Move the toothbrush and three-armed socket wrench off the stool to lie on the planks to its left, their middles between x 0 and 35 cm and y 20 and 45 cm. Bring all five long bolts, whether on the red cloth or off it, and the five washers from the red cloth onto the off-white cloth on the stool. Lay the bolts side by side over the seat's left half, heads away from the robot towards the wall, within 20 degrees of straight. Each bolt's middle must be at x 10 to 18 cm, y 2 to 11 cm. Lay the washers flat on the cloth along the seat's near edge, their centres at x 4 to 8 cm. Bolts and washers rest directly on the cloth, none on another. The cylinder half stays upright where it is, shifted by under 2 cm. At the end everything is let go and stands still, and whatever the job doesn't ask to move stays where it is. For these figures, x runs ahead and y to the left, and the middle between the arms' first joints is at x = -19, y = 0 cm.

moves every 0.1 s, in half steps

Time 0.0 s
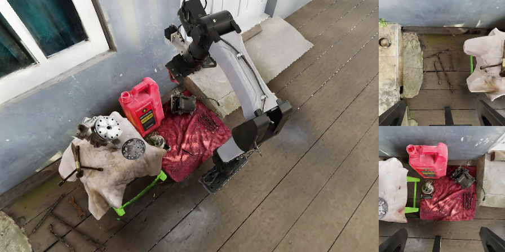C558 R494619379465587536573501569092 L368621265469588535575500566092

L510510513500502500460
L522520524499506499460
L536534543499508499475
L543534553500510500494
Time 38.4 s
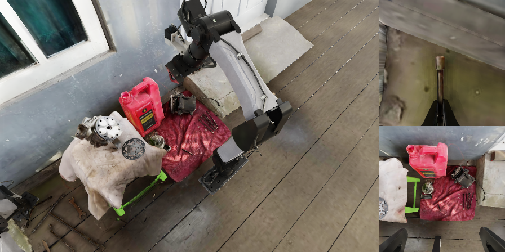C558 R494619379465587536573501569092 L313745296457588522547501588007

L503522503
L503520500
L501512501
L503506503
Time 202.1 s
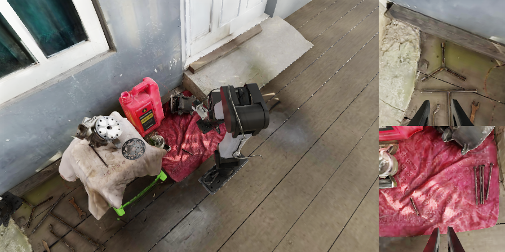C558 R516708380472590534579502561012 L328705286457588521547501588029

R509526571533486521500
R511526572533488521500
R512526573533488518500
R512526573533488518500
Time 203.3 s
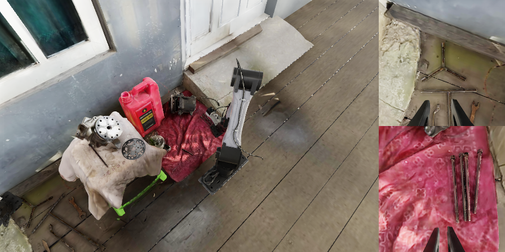C558 R531737393466584542579502561012 L328705286457588521547501588029

R491504544520490514500
R491498544520490514500
R489492543520492514500
R488492538520492514500
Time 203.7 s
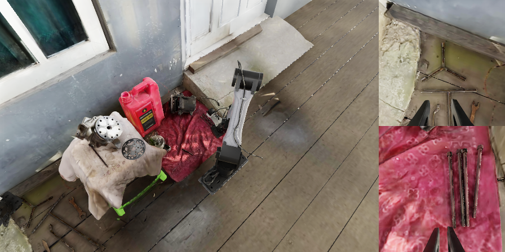C558 R533741395465583543579502561012 L328705286457588521547501588029

R488492536519492512500
R488492536519492512500
R489492537519492512500
R488486536519492512500
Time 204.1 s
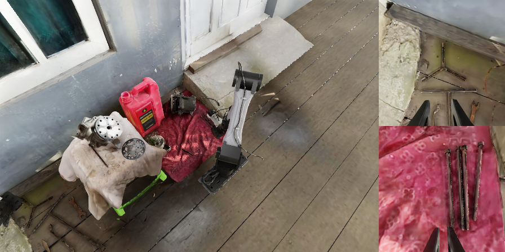C558 R533744396465583543579502561012 L328705286457588521547501588029

R485482533519492512500
R483478531517492514500
R483478531516492513500
R483478529516492513500
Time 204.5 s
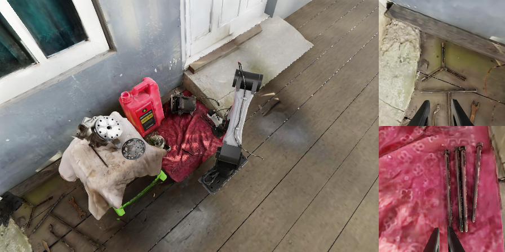C558 R533744396465583544579501561012 L328705286457588521547501588029

R483478529516492513500
R483478526516492513500
R483478526516492513500
R483478526516492513500
R483478526516492513500
R483478526514492511500
R485480524511494511500
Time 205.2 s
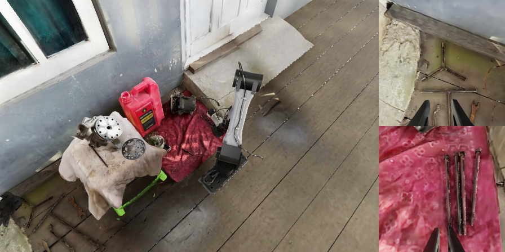C558 R533743398463581545578501563012 L328705286457588521547501588029

R488484519510494510500
R489486514509496508500
R490486513507496507500
R490488513507496507500
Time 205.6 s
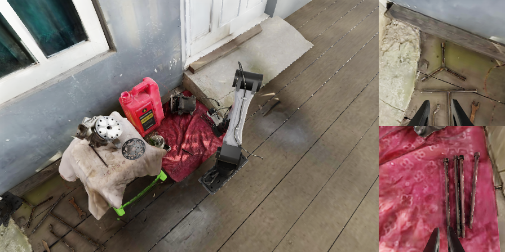C558 R533743398462580546578501563012 L328705286457588521547501588029

R489488511507496507500
R489488511507496507500
R489488511507496507500
R490488510506496508500
R490488510506496508500
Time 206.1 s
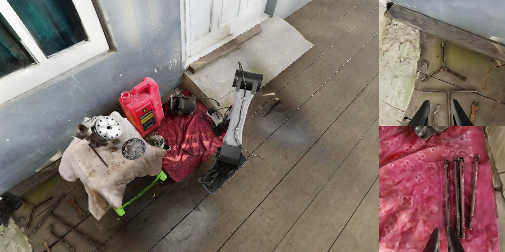C558 R532742399461580547577501563012 L328705286457588521547501588029

R492490509504498507500
R493492507504498504500
R493492507
R493492507
R493494507
R493494507
R496500510
R497506511
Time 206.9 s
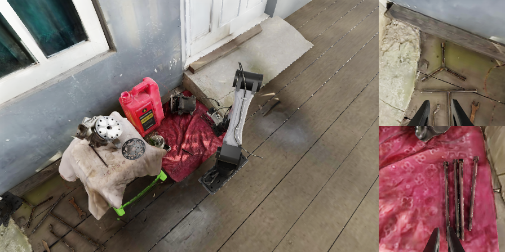C558 R532742399461579547577501564012 L328705286457588521547501588029

R500510511
R502512510
R500508508
R497508509504498504500
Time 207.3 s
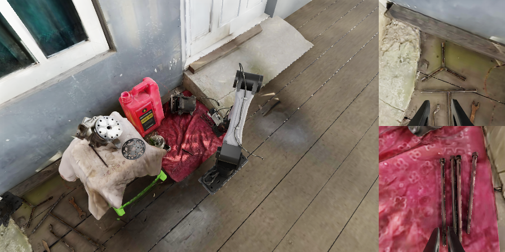C558 R533745400461579547577501563012 L328705286457588521547501588029

R494508506503498506500
R494504506504498504500
R496500507504498504500
R496496507504498504500
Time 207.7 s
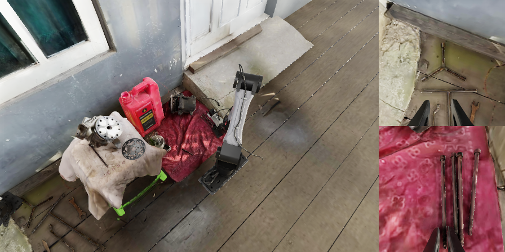C558 R533746400461579547577501563012 L328705286457588521547501588029

R496494507
R494494506
R494496506
R494496506
R494494506
R494496506
R494496506
R494496506
R494496506
R493496504
R494496503
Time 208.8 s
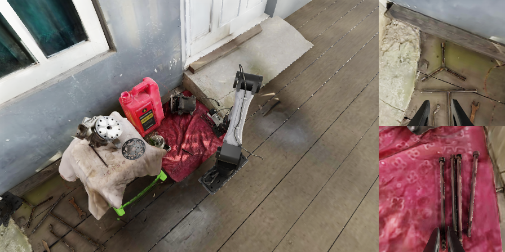C558 R533746401460578548577501563012 L328705286457588521547501588029

R494496503
R496496501
R496496501
R496496501
R496496501
R496496501
R497498503
hold
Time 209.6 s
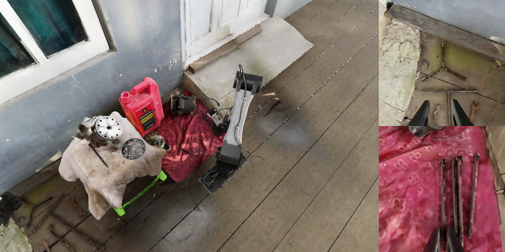C558 R533746401459578548577501564012 L328705286457588521547501588029

hold
hold
R501506501
R501512501
R500516500
